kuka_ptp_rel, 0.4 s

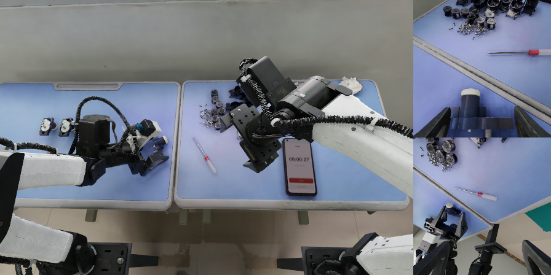R joints 40 90 73 -53 -17 93, 239 -46 150, 6 43 -90, -76 -57 -32, 85. L joints -8 94 23 22 40 35, 287 160 20, 40 -71 -58, -86 -51 2, 73. Camera 4 -7 711, 41 4 -91, 2 -100 -4

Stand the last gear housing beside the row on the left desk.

R: GRIP(85.9)
L: PTP_REL {A1 -0.09, A2 -1.78, A3 0.62, A4 -2.42, A5 -0.22, A6 0.11}
L: GRIP(50.6)
